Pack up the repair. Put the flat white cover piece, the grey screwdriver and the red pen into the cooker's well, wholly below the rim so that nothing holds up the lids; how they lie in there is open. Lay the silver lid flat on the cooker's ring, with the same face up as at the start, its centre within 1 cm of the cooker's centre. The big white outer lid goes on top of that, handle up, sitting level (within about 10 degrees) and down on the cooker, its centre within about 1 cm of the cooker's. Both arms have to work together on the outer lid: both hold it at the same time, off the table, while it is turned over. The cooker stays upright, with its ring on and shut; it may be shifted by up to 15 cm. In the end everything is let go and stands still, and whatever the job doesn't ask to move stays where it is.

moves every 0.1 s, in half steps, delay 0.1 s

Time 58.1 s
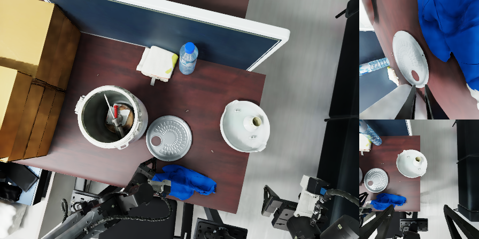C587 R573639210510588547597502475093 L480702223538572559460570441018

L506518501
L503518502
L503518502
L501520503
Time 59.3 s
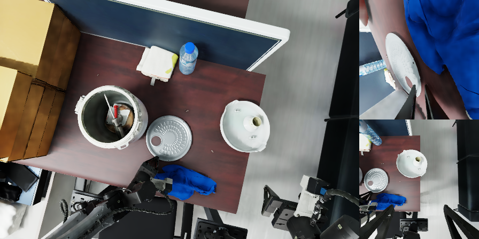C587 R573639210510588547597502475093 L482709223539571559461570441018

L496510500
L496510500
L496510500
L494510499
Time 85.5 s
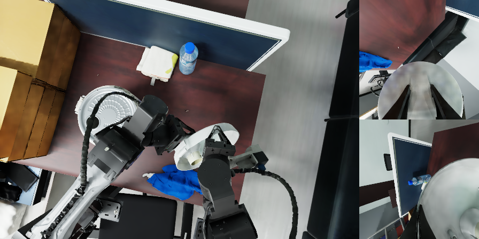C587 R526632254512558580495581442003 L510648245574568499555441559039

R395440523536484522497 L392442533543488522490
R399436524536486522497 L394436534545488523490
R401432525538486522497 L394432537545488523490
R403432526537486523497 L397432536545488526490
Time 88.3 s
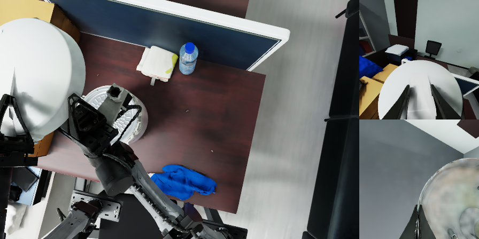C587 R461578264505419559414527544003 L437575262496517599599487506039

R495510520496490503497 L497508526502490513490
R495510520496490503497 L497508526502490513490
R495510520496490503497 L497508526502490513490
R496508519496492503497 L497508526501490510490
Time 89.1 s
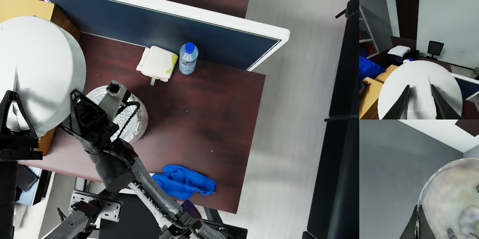C587 R460580267505420560412525541003 L437576264492516598599491509039

R500494496 L498500508
R499494493 L495498504
R499492490
R498492492
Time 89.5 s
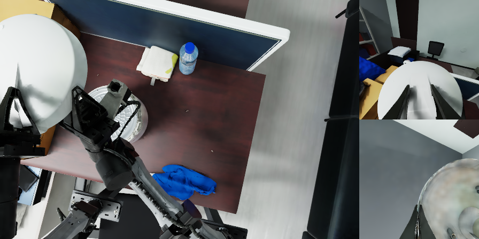C587 R461580268505421562412526540003 L438576265492515599599492509039

R498494492503500499527
R498494492504500497527
R497494494503502495519
R497496494502506492500 L496504500
R496496495502506492500 L496504500498496495490
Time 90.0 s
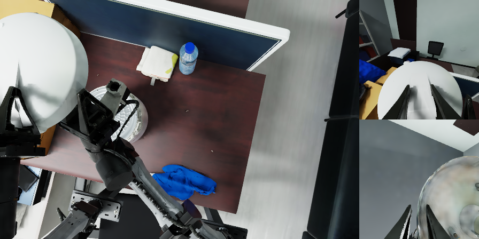C587 R461580268506421561410523538028 L438576265493514599600495508039

R496496495502506492500 L496504500498496495490
R495498497501504494500 L496504500498496495490
R495498497501502494500 L498504499
R496524486 L497504501
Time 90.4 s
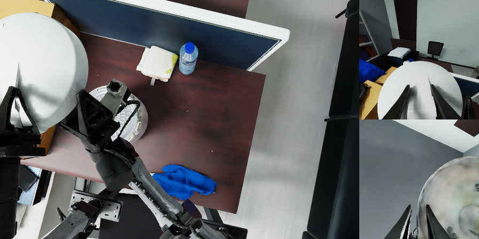C587 R461580267506421561412525540028 L438576265493514599599494508039

R498550476 L497504501
R504566465500502500500 L498504499
R516558452503506504500 L497504498
R555536476497518501500
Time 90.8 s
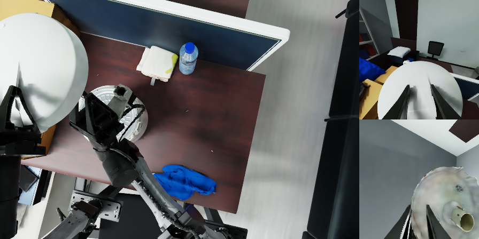C587 R460592268501423564414532540029 L438576265492515599599493509039

R593516502492530498500
R631494532492536498500
R656488553490540497500
R661496568489538496500 L505524491502498501490
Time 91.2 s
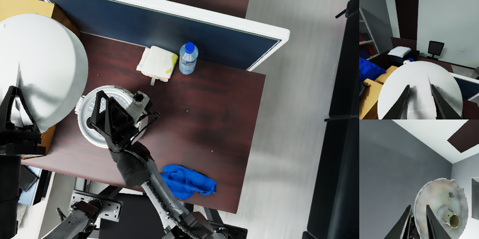C587 R470598269504426567422540548029 L438576265492515598599493509039

R648508572483536493500 L511550485503498502490
R631518574482532492500 L515592474507494504490
R623520576478530490500 L522604464514494503490
R609520568480526491500 L522604462522490501490
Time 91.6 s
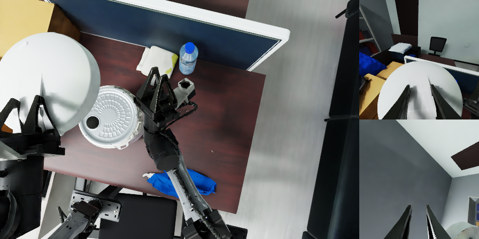C587 R496599282515430570436547561029 L440591262490520598599497510039

R595516560482522492500 L519594462528488500490
R566510542486516492500 L515588465531484499490
R544504532490510494500 L513590464529484498490
R521496516495506497500 L511594465526482499490
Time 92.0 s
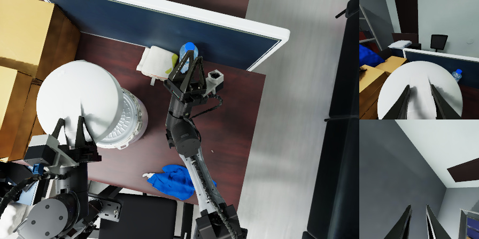C587 R512603291521435573447555564029 L445615256488515598599502512039

R505492507 L509598464526482499490
R499488502 L505586471524484498490
R498488499 L500574475521484496490
R498490499 L495544481519486495490
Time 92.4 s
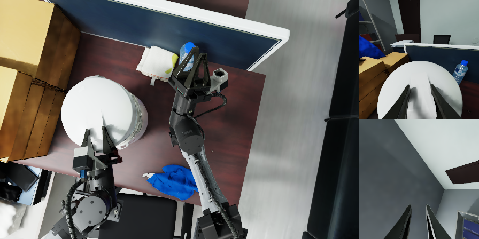C587 R514603293521437574449558564029 L448635251482507598598505517039

R498490499 L496532486516490495490
R498492499 L498518492511494497490
L498508495505498498490
hold
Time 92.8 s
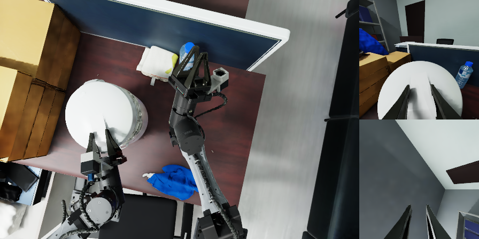C587 R514601293522436574449557564029 L448641249477501597597500523039

R501504503 L502506497
R502504501 L504508497
R502504501 L504508497
R502504501 L504510497
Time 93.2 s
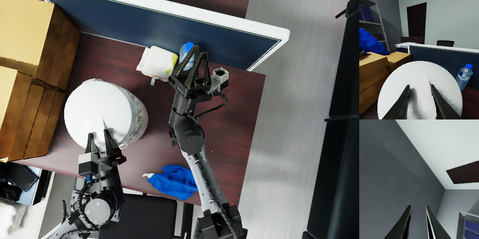C587 R514601293522436574449557564029 L448640249476500597597499524039

R502504501 L504508497
R502504501 L501506498
R502504501
R502504501
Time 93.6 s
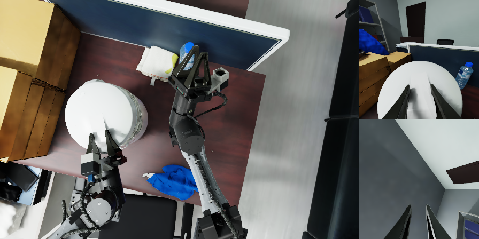C587 R514601293522436574449557564029 L448641249477500597597501523039

R502504501
R499504502
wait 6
L504512493508500502490
L506522485518500505490
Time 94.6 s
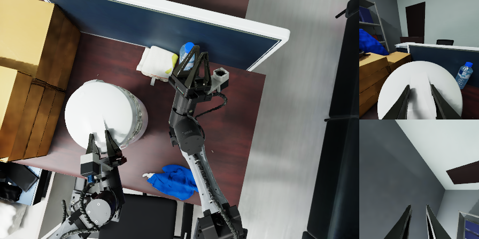C587 R514601293522436574449557564029 L448641249477500597597501523039

L509528480523498504490
L507516479529498502490
L500494484527496492490
L491484488523496488490
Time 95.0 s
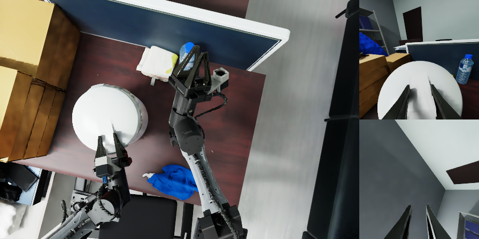C587 R514601293522436574448557564029 L450651247480493598597509521039

L490486494517496487490
L493500496510496490490
L494512506504498493490
L495514513
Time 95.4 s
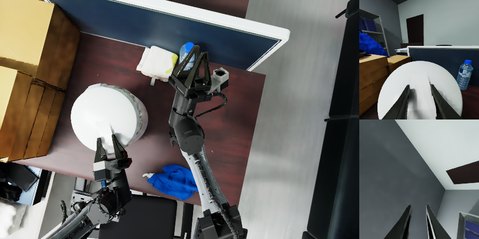C587 R514602293522436574448557564029 L449650246478487597597503522039

L495512518494500494490
L496514523486500492490
L502516522477502492490
L503520523472502493490
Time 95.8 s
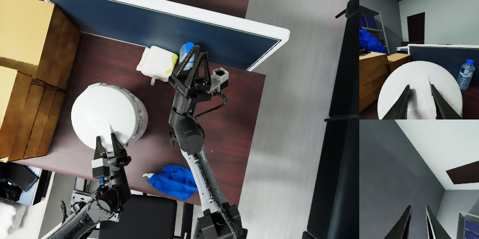C587 R514602293522436574448557564029 L448651247477490597597500523039

L505522516476500498490
L507526513481502501490
L507524508487502502490
L503516506492500502490
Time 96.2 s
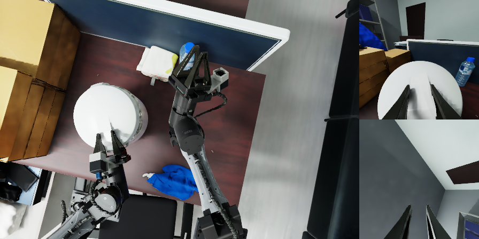C587 R514602293522436574448557564029 L448652249478499597597499522039

L503516506494500503490
L503516506493500505490
L504516505493500505490
L504514505494500506490
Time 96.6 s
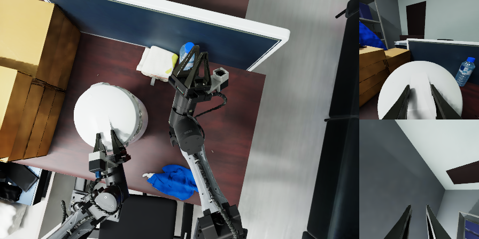C587 R514602293522436574448557564029 L448652249477500597597498523039

L503514502494500506490
L500508500
hold
hold
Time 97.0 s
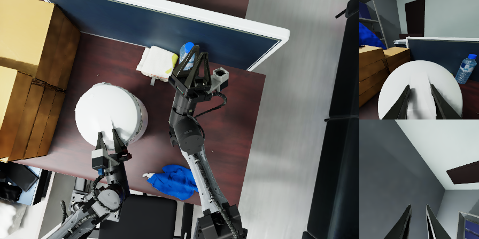C587 R514602293522436574448557564029 L449654250478502597597501522039

L498500499500500500521
L498500499500500500521
L498500499500500500520
L498496499
L498496499
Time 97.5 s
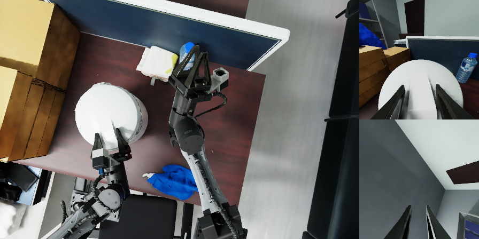C587 R514602293522436574448557564029 L448654250478502597597502522059

L498496499
L498496499
L498496499
L501476494
L502456488
L505434475
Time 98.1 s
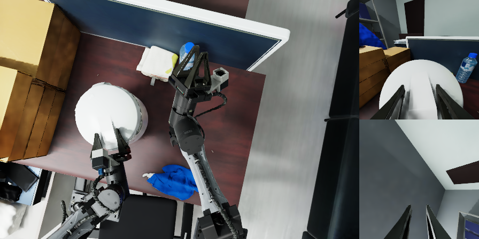C587 R514602293522436574448557564029 L448654249478502597598502522059

L510420462
L509428455
L505442455497494505500
L500462463496490507500
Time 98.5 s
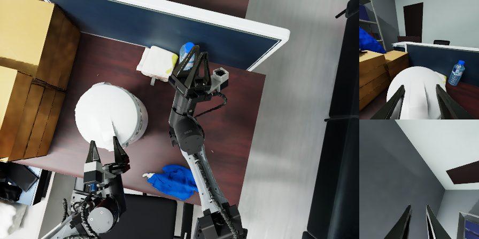C587 R514602293522436574448557564029 L451641243481500598598497519059

L496474470496490507500
L492484482496490507500
L492488491498492503500
L491490495499494502500
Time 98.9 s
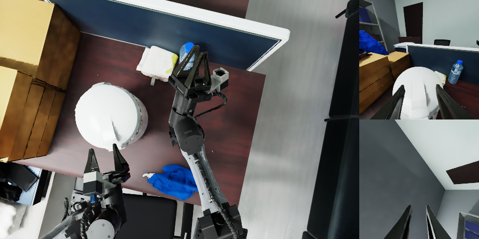C587 R514602293522436574448557564029 L452637239480501598598501520059

L495492497
L497490498
L497490498
L498490499
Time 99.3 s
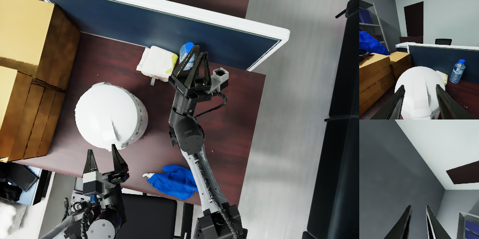C587 R514602293522436574448557564029 L451637239479502598598502521059

L498492499
L500496500
hold
hold
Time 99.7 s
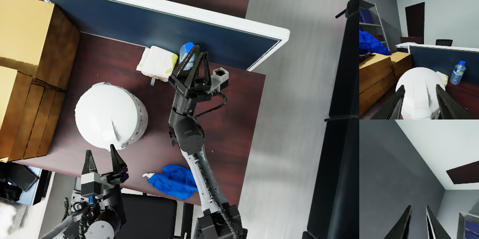C587 R514602293522436574448557564029 L451636239478501597597501522059

hold
hold
hold
hold
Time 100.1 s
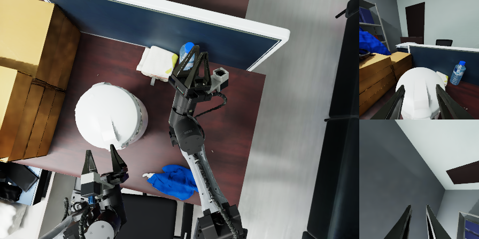C587 R514602293522436574448557564029 L451636239477501597597501523059

hold
hold
hold
hold
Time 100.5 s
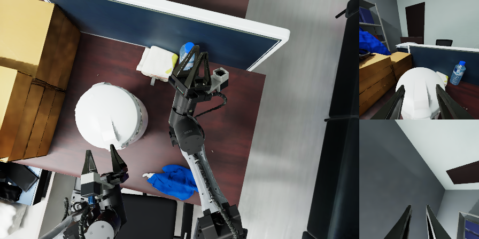C587 R514602293522436574448557564029 L451636239477501597597501523059

hold
hold
hold
hold
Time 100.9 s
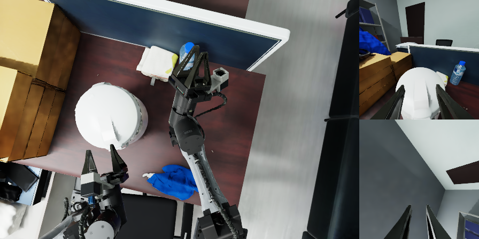C587 R514602293522436574448557564029 L451636239477501597597501523059

done
